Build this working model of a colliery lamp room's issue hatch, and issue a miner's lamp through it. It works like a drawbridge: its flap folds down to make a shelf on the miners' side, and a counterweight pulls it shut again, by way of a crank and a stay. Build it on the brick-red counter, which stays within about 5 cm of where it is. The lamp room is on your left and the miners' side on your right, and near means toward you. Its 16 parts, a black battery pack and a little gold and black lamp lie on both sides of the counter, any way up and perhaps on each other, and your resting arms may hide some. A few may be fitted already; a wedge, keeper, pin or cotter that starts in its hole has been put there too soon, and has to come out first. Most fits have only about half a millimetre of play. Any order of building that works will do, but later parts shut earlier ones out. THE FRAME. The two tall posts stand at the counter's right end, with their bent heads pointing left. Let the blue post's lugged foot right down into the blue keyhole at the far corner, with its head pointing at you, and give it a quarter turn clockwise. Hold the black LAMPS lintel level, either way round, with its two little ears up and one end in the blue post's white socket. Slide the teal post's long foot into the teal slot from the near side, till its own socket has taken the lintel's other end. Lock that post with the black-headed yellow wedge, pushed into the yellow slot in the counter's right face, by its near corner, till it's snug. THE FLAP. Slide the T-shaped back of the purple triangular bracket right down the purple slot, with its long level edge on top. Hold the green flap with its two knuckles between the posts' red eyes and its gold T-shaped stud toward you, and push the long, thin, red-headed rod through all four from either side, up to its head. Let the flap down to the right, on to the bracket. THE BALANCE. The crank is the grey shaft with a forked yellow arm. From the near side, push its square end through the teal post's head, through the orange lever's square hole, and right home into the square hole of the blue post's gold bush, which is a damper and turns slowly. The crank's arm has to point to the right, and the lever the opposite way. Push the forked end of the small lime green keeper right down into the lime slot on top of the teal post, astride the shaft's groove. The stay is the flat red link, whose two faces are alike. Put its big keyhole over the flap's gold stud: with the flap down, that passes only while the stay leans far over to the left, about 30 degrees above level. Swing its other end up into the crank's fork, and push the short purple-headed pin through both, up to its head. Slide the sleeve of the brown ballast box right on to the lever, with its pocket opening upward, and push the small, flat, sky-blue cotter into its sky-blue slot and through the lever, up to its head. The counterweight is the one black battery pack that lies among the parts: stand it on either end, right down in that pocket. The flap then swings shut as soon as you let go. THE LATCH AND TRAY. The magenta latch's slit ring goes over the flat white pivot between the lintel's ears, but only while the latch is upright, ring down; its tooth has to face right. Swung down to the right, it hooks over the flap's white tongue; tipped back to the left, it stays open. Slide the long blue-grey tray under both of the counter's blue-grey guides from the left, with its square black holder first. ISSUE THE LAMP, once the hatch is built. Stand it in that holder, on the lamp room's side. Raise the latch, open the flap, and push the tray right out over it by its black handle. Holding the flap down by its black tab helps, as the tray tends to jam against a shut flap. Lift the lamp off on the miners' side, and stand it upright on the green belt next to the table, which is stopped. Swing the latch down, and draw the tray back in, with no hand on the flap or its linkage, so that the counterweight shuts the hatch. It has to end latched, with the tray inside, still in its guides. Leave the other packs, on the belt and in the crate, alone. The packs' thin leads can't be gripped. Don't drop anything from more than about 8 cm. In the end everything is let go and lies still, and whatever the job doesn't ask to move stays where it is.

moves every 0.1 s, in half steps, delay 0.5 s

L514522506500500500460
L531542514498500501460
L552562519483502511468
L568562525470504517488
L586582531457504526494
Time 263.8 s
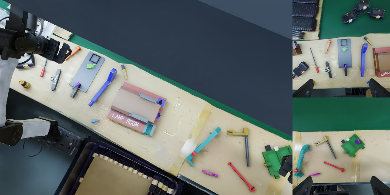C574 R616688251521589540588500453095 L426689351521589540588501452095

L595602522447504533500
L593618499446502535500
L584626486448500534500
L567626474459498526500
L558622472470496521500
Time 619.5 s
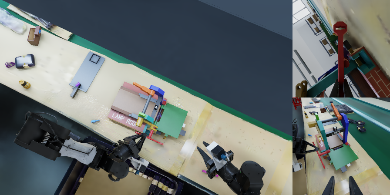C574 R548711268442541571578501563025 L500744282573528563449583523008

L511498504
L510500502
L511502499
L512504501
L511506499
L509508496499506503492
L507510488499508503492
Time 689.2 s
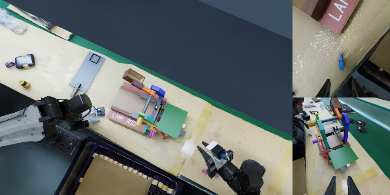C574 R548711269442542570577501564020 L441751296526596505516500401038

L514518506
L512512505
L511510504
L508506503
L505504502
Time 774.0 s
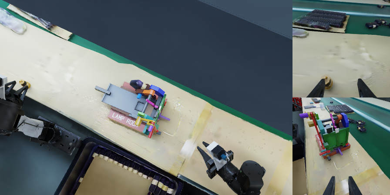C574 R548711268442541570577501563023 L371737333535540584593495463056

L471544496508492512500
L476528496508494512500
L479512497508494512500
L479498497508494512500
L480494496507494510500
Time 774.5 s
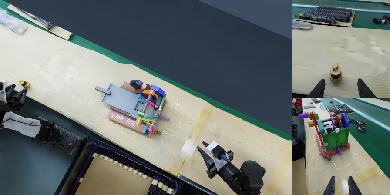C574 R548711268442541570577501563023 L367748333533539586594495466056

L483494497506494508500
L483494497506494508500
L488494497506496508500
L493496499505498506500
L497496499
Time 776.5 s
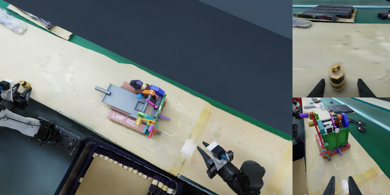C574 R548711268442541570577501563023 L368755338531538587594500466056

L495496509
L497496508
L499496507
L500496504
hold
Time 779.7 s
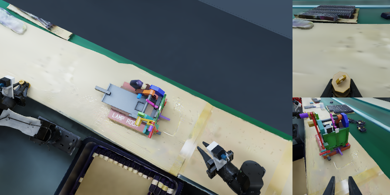C574 R548711268442541570577501563023 L367755341530538587594501467027

L529416490494508505490
L552428484487514500490
L575442477470530501490
L589454468455542509490
L618460454447550519490
L642464440444554527490
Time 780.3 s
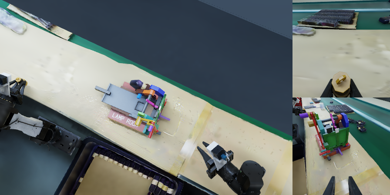C574 R548711268442541570577501563023 L368744341529538588594504467027

L664470426450548535490
L664476425458540538490
L655484425470524535490
L645496427476510529490
L622504440484496521490
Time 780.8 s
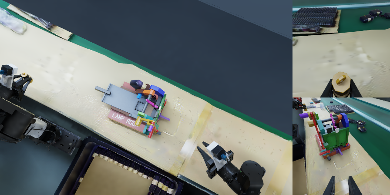C574 R548711268442541570577501563023 L387732338547556569582502442027

L599500465494482516490
L584498495504466509490
L588488515519458502490
L606476526532454489490
L628468533539452474490
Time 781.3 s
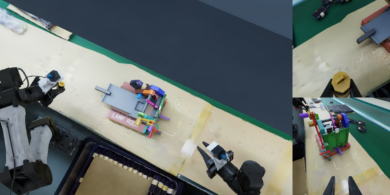C574 R548711268442541570577501563023 L427726321555573540548512413027

L640464536539456457490
L649454536537460440490
L639444534531468427490
L631434527523476420490
L610430524516482423490
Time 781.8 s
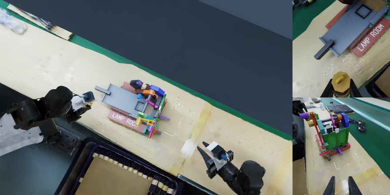C574 R548711268442541570577501563023 L450732307551579533535515408027

L593426521511486428490
L579426520509490431490
L568434516505492437490
L567444510506492448490
L572450505503494456490
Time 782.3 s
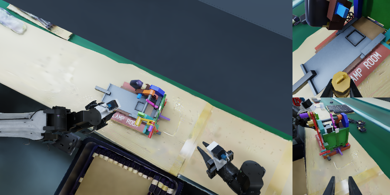C574 R548711268442541570577501563023 L472738306563564544545516412027

L564454509504492462490
L553456517504490467490
L545448523505488469490
L540446527506490471490
L539448530506490475490
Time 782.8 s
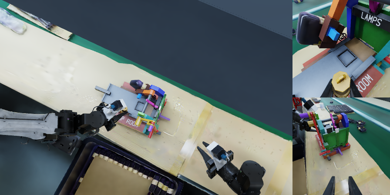C574 R548711268442541570577501563023 L483738305575550543546506412027

L537450531506490477490
L538452533507490479490
L536454533508490480490
L535454539509488482490
L533456544509486482490
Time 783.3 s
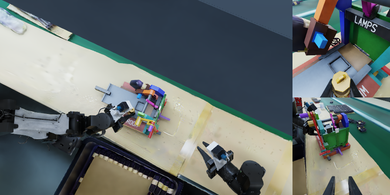C574 R548711268442541570577501563023 L489740305578546542546502411027

L532458551510484484490
L531460558513482485490
L523460560514478487490
L515460562514476489490
L507460561514474489490
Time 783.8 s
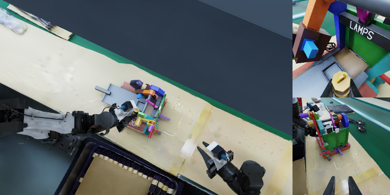C574 R548711268442541570577501563023 L494740304581545538543498410027

L506460562514474489490
L506460562514474489490
L506460562514474489490
L506460562514474489490
L506460562516474488490
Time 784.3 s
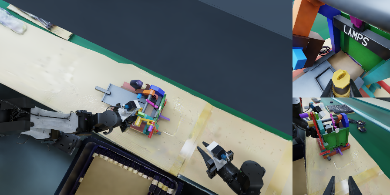C574 R548711268442541570577501563023 L497740303582545535541496409027

L506460562516474488490
L506460562517474489490
L505460560515474490490
L503460561515474490490
L503460561515474490490
L499458556515474490490
L492456553515474490490
L486454549515474490490
L480452545515474490490
L475452541514476489490
L473454536514476489490
L482460531513480489490
L490462529513482489490
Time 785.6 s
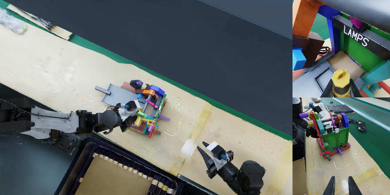C574 R548711268442541570577501563023 L497740303582545535541496409027

L497462526510486488490
L498462523510486488490
L504464527510488488490
L510466531509488487490
L511466528509488487490
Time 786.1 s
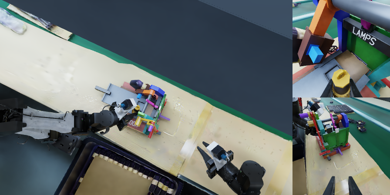C574 R548711268442541570577501563023 L493738306580544541546499411027

L512466525509490487490
L516470528508490489490
L522470532508490489490
L521470530508490489490
L519466526507492488490
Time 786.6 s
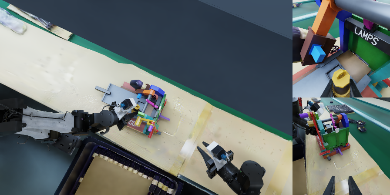C574 R548711268442541570577501563023 L493738306580544542547499412027

L522468527507492488490
L527470529508492489490
L527468527508492489490
L520468523508494489490
L514468520508494489490
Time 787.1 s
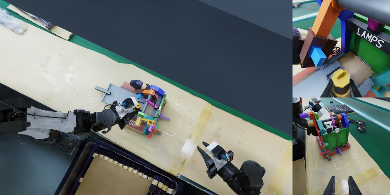C574 R548711268442541570577501563023 L494739307579544543548499412027

L514468520508494489490
L514468520508494489490
L514466520507494488490
L511468519508494489490
L509474514505494491490
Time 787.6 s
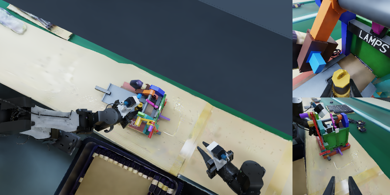C574 R548711268442541570577501563023 L496739309579543543548500412027

L504486509505496496490
L500496504
L497502504
L496504502
L497504499
L497504499
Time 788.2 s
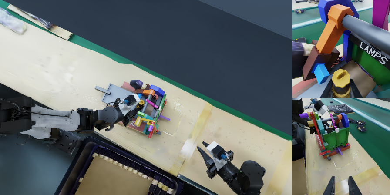C574 R548711268442541570577501563023 L498735311580538546550500413027

L497504499
L497504499
L497504499
L499504498
L497504499
L497504499
L497504499
L499504498
L499504498
L497504499
L499504498
L497504499
L499504498
L499506498499500498490
L499508498501500497490
L499510498502500495490
L502504499505500491490
L506496499505500487490
L506490499506500486490
L509486500508500485490
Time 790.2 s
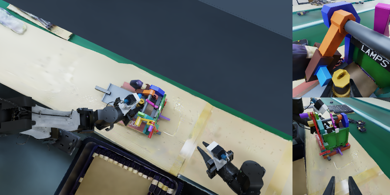C574 R548711268442541570577501563023 L497736311580538547551501414027

L508486498508500485490
L508488498508500485490
L507490496508502485490
L505492496507502488490
L505494496507502488490
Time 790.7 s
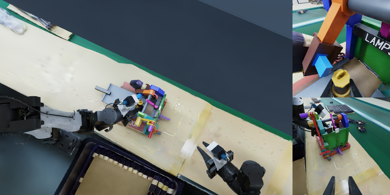C574 R548711268442541570577501563023 L497739311580536548551501414027

L503494496506500490490
L503492496505500493490
L503490496
L504488498
L503492496
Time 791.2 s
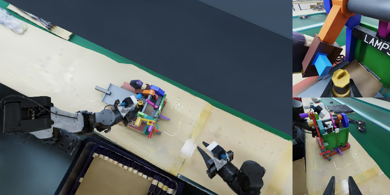C574 R548711268442541570577501563023 L497739311583529549551500414027

L503498496
L501504497
L502506499
L502506499
L502506499
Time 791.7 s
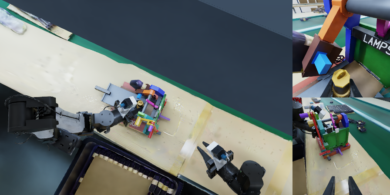C574 R548711268442541570577501563023 L497739311583526549551500414027

L502506499
L501506497
L501504497
L499504498
L499506498
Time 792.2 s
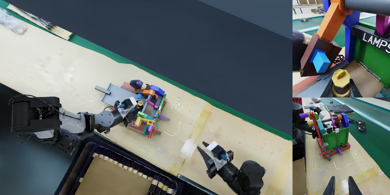C574 R548711268442541570577501563023 L498740311583526549551501414027

L499504498
L499504498
L499504498
L499504498
L499504498
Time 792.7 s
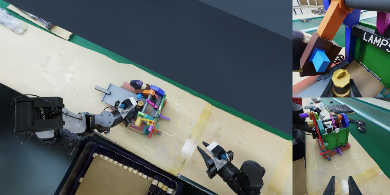C574 R548711268442541570577501563023 L498740311583525550551500414027

L499504498
L499504498
L499504498
L499504498
L499504498
L499504498
L499504498
L501504497
L502504499
L500504500
L500504500
L500504500
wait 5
R483482502488506503500 L500502500498500501516
R466462503475510508500 L499502498498500501516
R449438514459518511476 L500502500498500501514
R450428525447528515476 L500494500
R451440537433536517492 L493486495
R454456542422542518500 L483482488499500494500
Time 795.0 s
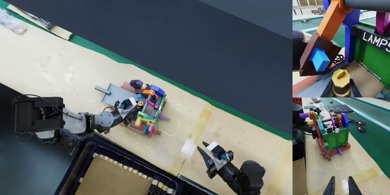C574 R548711268442541570578502563023 L498740311583524550551500414028

R455474549415544517500 L469476482499500494500
R454484551412544516500 L460470477499498494500
R454502551412544516500 L455462484499498494500
R453516550412542516500 L455458491499496494500
R449540542410540517500 L460460504500498496500
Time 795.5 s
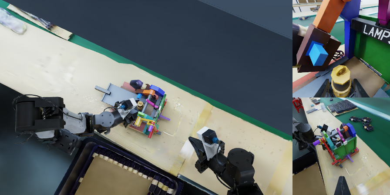C574 R533693276442553562581525553000 L496743310583528548550502413042

R444556541410538517500 L467464510499502498500
R440574527413534518500 L467468514499508503500
R436586515418532518500 L468470516498512505500
R446584499430526516500 L465470510499516507500
R454574491442522513500 L464476504501520511500
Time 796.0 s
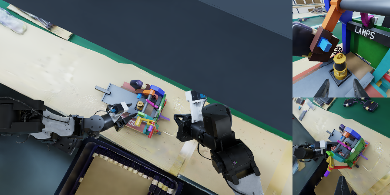C574 R522688293447572546584552515000 L488737306585526546548501412042

R463556489456516510500 L455476504501524515500
R467542492467512510500 L449472505501528515500
R470540493473508509500 L443462506501534515500
R471540494475508508500 L443454501501542515500
R470544497477506507500 L439456494500548518500
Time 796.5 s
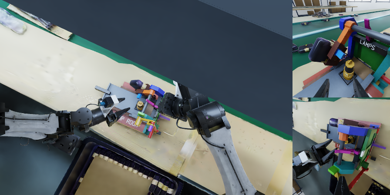C574 R511703301446581522577558474000 L481728310587524543545499410042

R469548500477506507500 L438458483497554517500
R475538499482504504500 L440466473497558517500
R483528497487502502500 L441466466497560512500
R488516495492500502500 L448468463497558508500
R490512494494498501500 L453470463497554504500
